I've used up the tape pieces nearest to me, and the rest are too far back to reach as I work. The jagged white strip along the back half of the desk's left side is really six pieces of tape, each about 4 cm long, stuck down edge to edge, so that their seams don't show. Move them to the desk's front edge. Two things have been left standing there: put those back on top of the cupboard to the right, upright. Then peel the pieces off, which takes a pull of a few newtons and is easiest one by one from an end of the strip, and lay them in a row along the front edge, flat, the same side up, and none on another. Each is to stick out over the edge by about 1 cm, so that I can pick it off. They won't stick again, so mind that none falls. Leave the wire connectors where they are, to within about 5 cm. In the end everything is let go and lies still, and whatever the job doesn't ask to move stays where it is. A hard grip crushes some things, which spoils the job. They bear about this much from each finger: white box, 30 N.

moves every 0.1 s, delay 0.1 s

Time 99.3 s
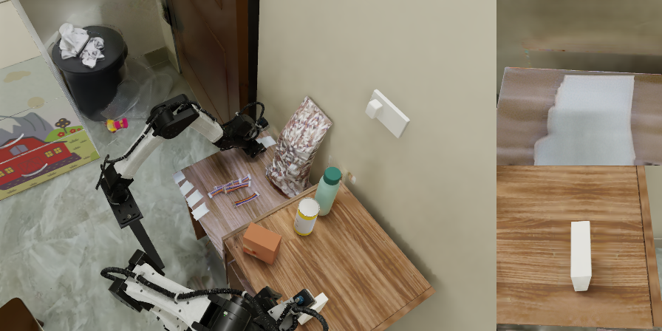C557 R520720298560569540556500417094 L506817485558571540557500418076

L496510498
L495510497
L495509497
L494509496499501503500
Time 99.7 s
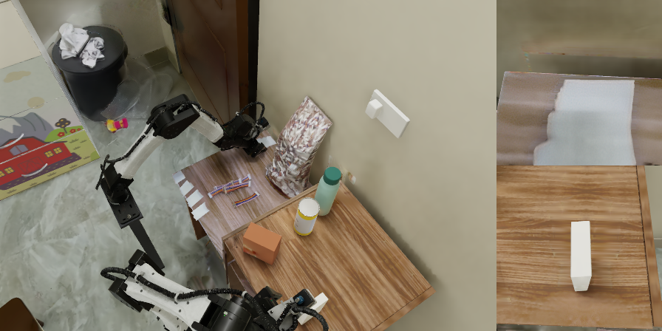C557 R520720298560569540556500417094 L507817485559570540557500418076

L494509496499501503500
L494509497499501503500
L494509497499501503500
L494509496499500503494
L494509497499500503494
L494509497499500503487
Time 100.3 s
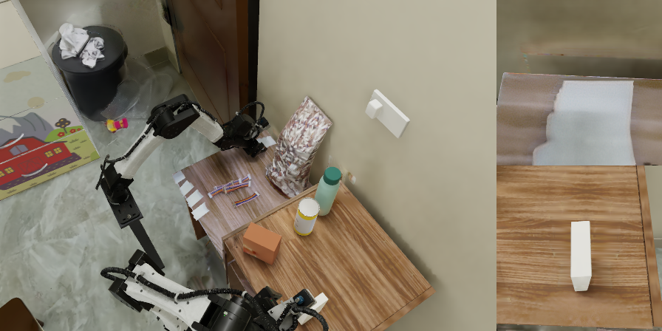C557 R520720298560569540556500417094 L507817485560570540556499417071

L494509496499500503487
L494508496498500503487
L493509496498499503487
L493508496498499503490
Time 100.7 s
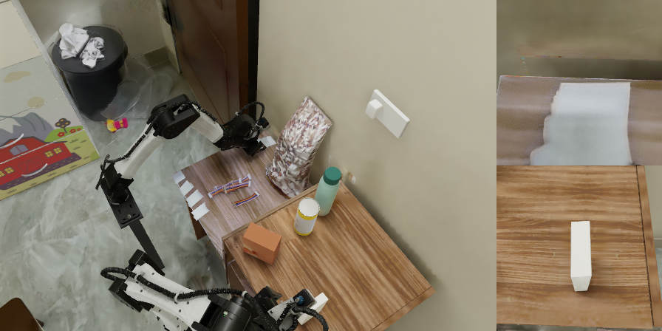C557 R520720298560569540556500417094 L508817485561569539555499416055

L493508497498499503492
L493508497498499503494
L493509497498499503494
L496501499499499502504
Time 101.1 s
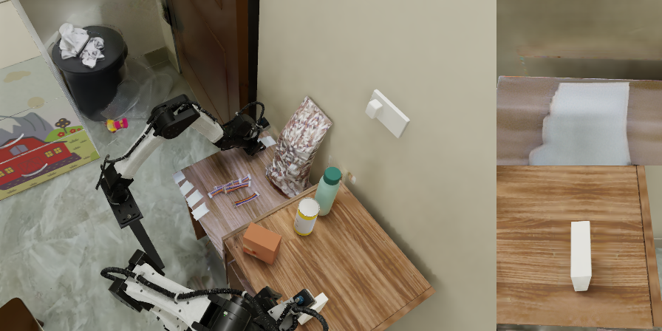C557 R520720298560569540556500417094 L508817485561569539555499416054

L499494501500499500500
L504482504502499497500
L509469507504499494500
L515456511507499490500
L520443514509499487500
L520443514509499487500
L520444514508499487500
L520444514508499487500
L520444514509499487500
L520444514509499487500
L520444514508499487500
L519445514508499487500
L519446513508499488500
L519447513508499488500
L517456511507499489500
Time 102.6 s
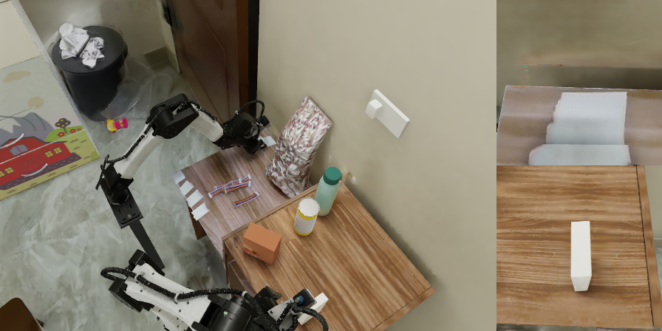C557 R520720298560569540556500417094 L510809487564564542555500417054

L509480506503499494500
L500507500
L494521496497500505500
L493522495497500505500
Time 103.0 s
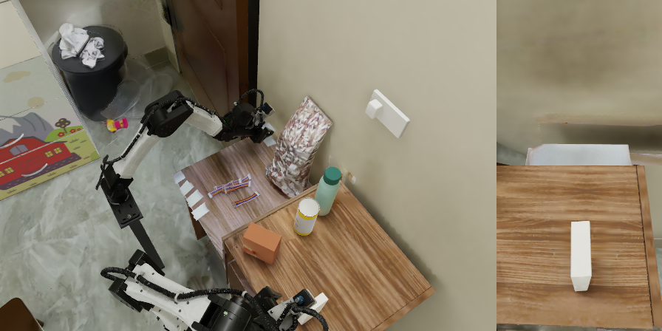C557 R520720298560569540556500417094 L514798490570555546556499417054

L494522495497500505500
L494521495497500505500
L494521495497500505500
L494520495497500505500
L494518496497500504500
L496512496498500503500
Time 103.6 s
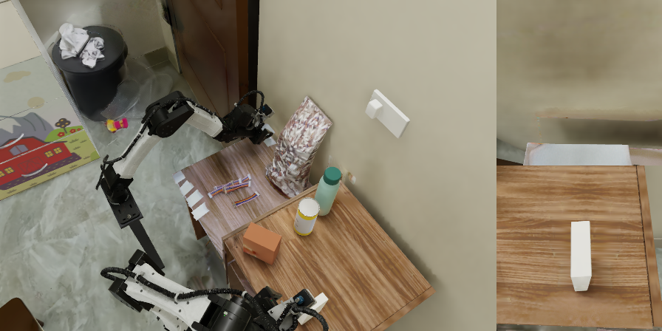C557 R520720298560569540556500417094 L513802490568557546556500417054

L498506497
L499502498
L498501499
L498501500
hold
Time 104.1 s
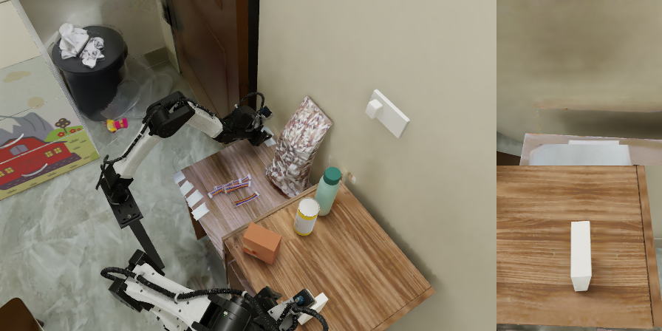C557 R520720298560569540556500417094 L513803489567559545556500417054

hold
hold
L497498492500504500500
L493498485500508501500
L487496473500514501500
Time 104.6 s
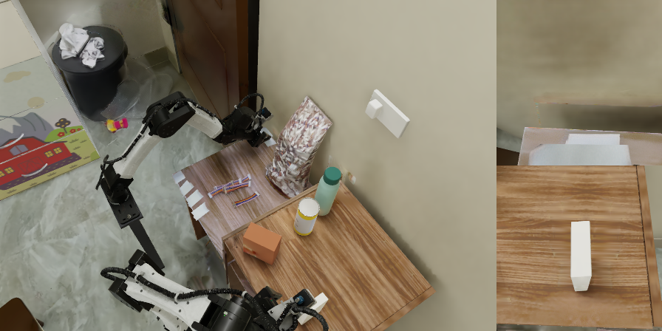C557 R520720298560569540556500417094 L510807487565562544556500417054

L488482466502519498500
L499467474504517493500
L507452475506519489500
L510447474506522487500
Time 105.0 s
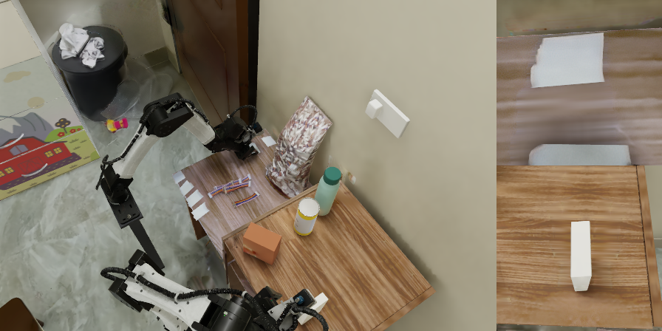C557 R520720298560569540556500417094 L501814477563570533545501411054

L506453472506521489500
L502459468505523490500
L500463464505524490500
L501464466504522491500
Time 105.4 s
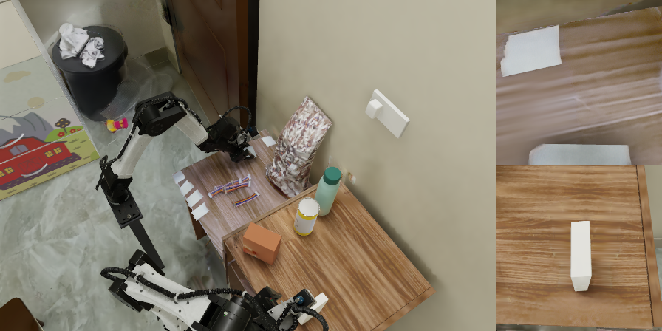C557 R520720298560569540556500417094 L495812468568570522530500405054

L501464465504524490500
L501463462504525490500
L501466463504524490500
L500468460503524491500
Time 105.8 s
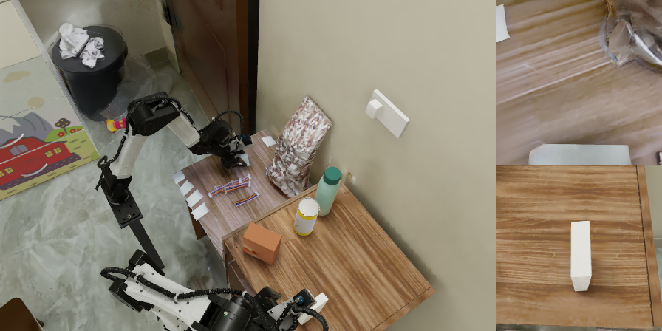C557 R520720298560569540556500417094 L490810458570570509513500401054

L498471458503526491500
L498472461503524492500
L495474459502524493500
L493476456502525494500
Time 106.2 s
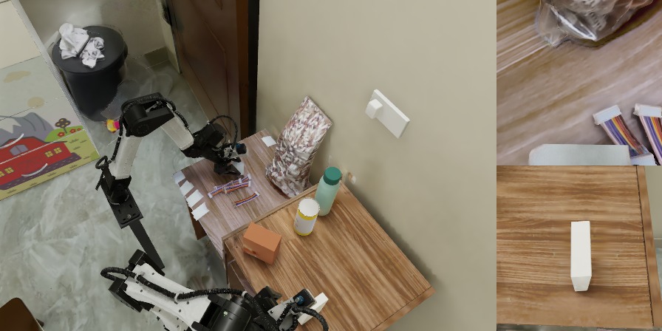C557 R520720298560569540556500417094 L487809448572570497495501400054

L492479458501523495500
L489482456500524495500
L486483454499525496500
L487483457499523496500
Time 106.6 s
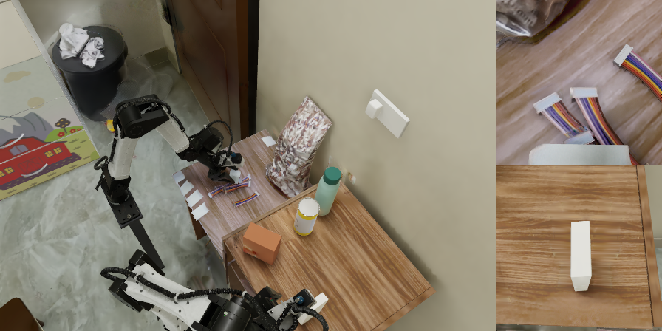C557 R520720298560569540556500417094 L482809437569571485477501403054

L486483455499524496500
L485483454499525496500
L485484457498523496500
L484485455498524497500
